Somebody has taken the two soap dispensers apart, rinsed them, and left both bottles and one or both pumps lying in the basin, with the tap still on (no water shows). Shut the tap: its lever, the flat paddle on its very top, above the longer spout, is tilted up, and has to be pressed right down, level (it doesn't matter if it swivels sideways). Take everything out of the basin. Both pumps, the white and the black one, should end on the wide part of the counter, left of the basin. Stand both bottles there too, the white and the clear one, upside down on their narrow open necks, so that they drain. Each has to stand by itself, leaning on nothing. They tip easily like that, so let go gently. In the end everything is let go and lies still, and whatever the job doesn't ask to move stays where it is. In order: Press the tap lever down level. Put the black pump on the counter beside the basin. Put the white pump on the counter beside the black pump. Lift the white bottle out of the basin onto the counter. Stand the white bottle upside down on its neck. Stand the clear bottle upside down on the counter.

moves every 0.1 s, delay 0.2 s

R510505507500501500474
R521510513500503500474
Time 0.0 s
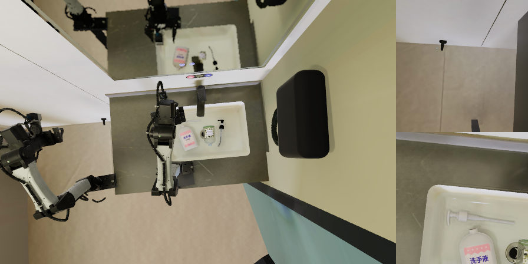C584 R470754303491588547598499520094 L337755280491588547599501517094

R530516520500504500460
R532519524501503501473
R530519526502501501487
R531517527503501501474
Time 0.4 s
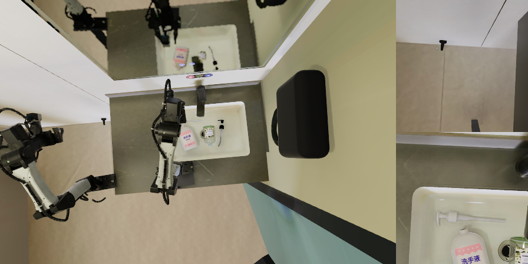C584 R478757306495588547599498514049 L337755280491588547599501517094

R531516528503500501474
R531517528503500501486
R531518527503500501483
R531519526503501501484
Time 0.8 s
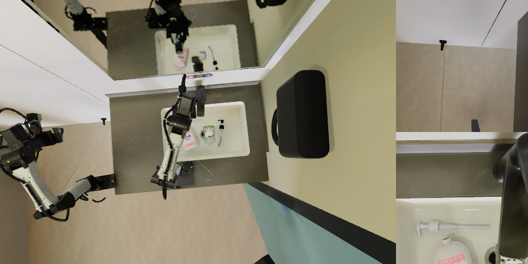C584 R490763313498588547600498508017 L337755280491588547599501517094

R532519526503501501500
R532521526503501501500
R531524525503501501500
R526521522503501501500
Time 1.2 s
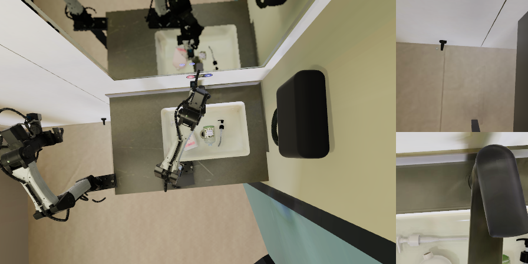C584 R501769320500588547600498503000 L337755280491588547599501517094

R517523518503500502500
R510525514503500502500
R504527510
R502527508
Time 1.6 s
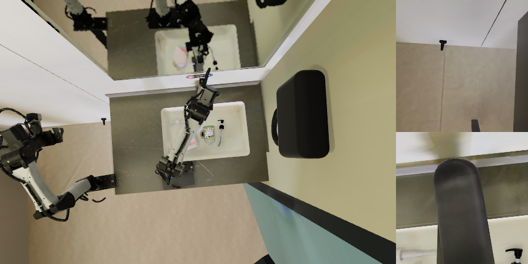C584 R509776325502588548600499499000 L337755280491588547599501517094

R501517507
R501515507503499501500
R501515505
R500518503
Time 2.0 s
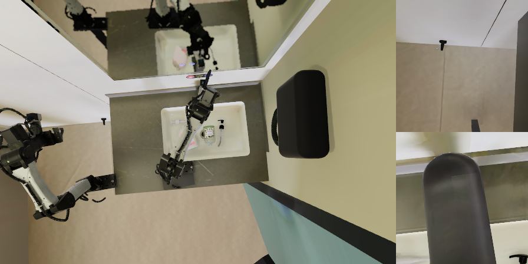C584 R509784326501587548600499499000 L337755280491588547599501517094

R499515500
R498514498
R498514498
R498516497
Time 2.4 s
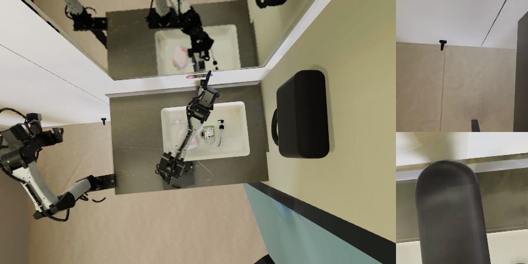C584 R510787328502586551600498500000 L337755280491588547599501517094

R498515497
R497515497
R497514497
R497511496498499502500
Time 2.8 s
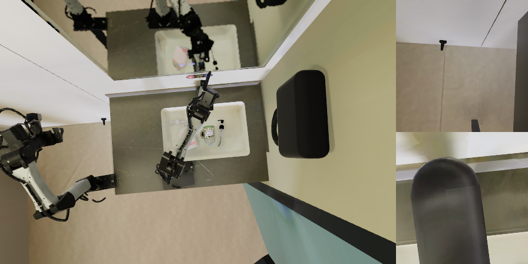C584 R510789328502586551600498500000 L337755280491588547599501517094

R497509496498499502500
R497509496498499502500
R497509496498499502500
R497509495497499502500
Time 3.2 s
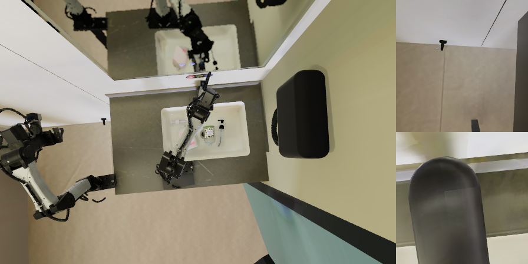C584 R510790328502586551600498500000 L337755280491588547599501517094

R497509495497499503500
R497509495497499503500
R497508495497499502500
R497508495497499502500
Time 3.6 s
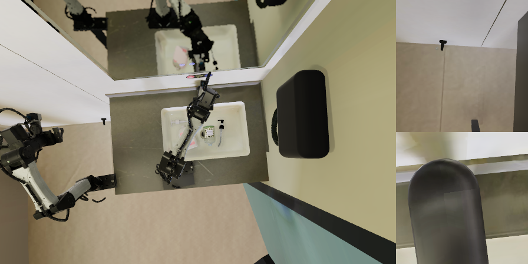C584 R510790328502585552600498500000 L337755280491588547599501517094

R497508495497500502500
R497508495497500502500
R497508495497500502500
R497508495496500502500
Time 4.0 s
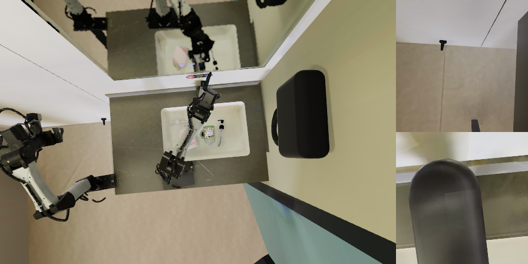C584 R510790328501585553600499500000 L337755280491588547599501517094

R497508495496500501500
R497496495496500501500
R497483495496500501500
R504477486494501501514
R511472479492502501507
R521482474493503499512
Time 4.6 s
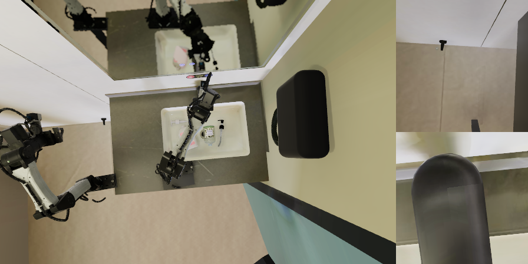C584 R510790327499587550600500501002 L337755280491588547599501517094

R527494472493503498506
R528506470492502498506
R520504481495500498500
R519513484495500498512
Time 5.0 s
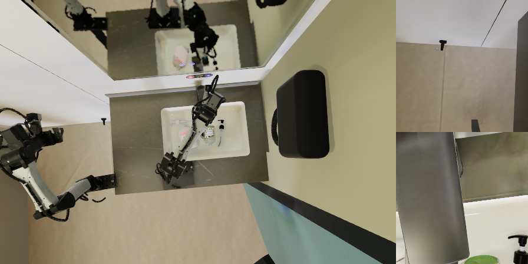C584 R515789318499591541600503497015 L337755280491588547599501517094

R520520485494500497512
R525526483493501497506
R523517490496501496500
R526516493497501495511
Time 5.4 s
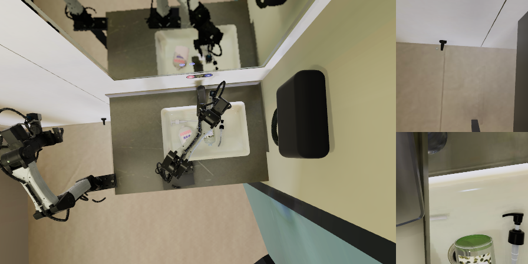C584 R519796311497594534600505496027 L337755280491588547599501517094

R529518495497500493511
R533524492496501493506
R528518495497501494500
R528518495497501493507
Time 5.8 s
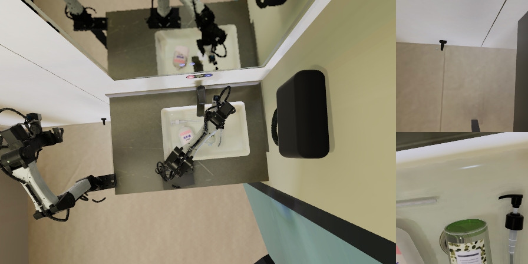C584 R524805306495596527600507494037 L337755280491588547599501517094

R530519495497501493507
R533527492496501493500
R529520494497501494500
R528520495496501493500
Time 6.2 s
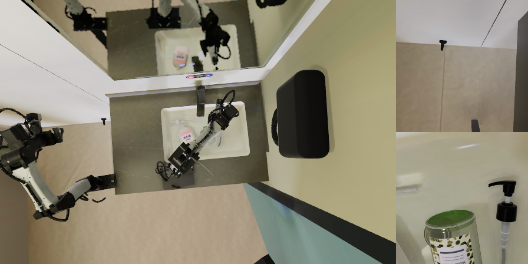C584 R529814302495598521599507493044 L337755280491588547599501517094

R527517497497501493500
R527519497496501493500
R525519495496501494500
R522512497497501493500
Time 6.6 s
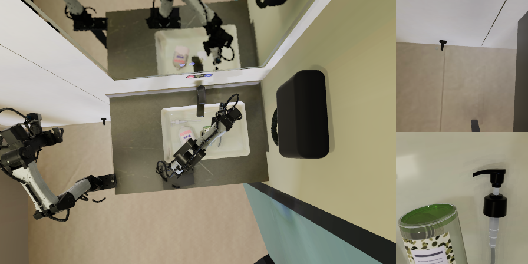C584 R534822299495599516599506491044 L337755280491588547599501517094

R520509500498501493500
R518506502499501494500
R517506502499501494500
R516506501498501495500
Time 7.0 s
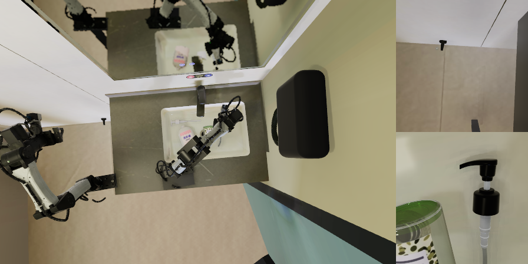C584 R536828297496599512599505490044 L337755280491588547599501517094

R516505501498501494500
R516505502498501495500
R516504502499501494500
R516502502499501495500
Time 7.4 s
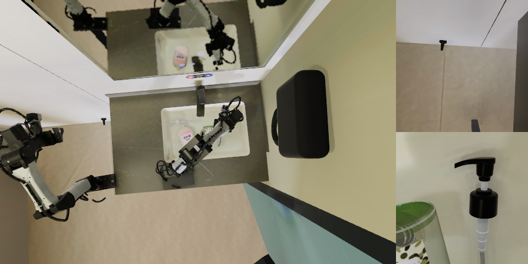C584 R537832297496599510599505490044 L337755280491588547599501517094

R515499503500501494500
R514497503500501495500
R514496503500501495500
R513496503500501495500
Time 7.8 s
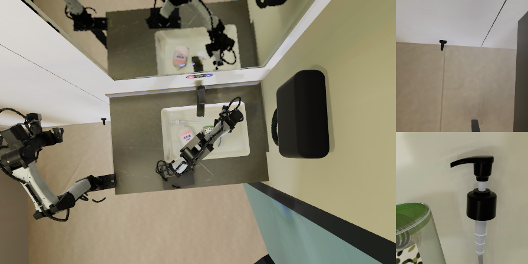C584 R538834296496600509599505490044 L337755280491588547599501517094

R513496503500501495500
R513496503500501495500
R511495504501500496500
R509495505501500497500
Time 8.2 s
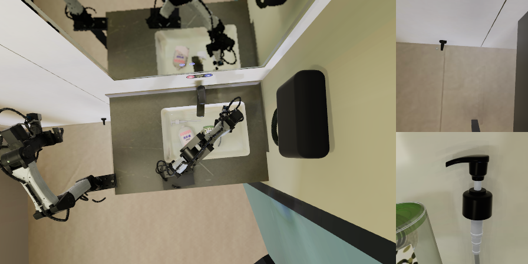C584 R539834296498600508599503490044 L337755280491588547599501517094

R506495505
R503497503
hold
hold
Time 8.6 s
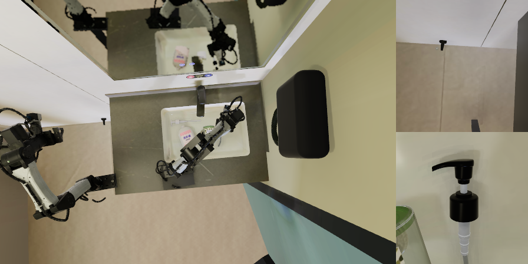C584 R541833297501600509599500489044 L337755280491588547599501517094

hold
R499512500
R499524500
R499538500
R496547498500499501500
R494539497
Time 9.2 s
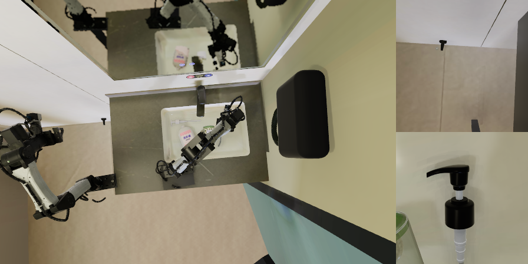C584 R542836298502600510599499489044 L337755280491588547599501517094

R495531498
R498524501
R497524500
R494526498
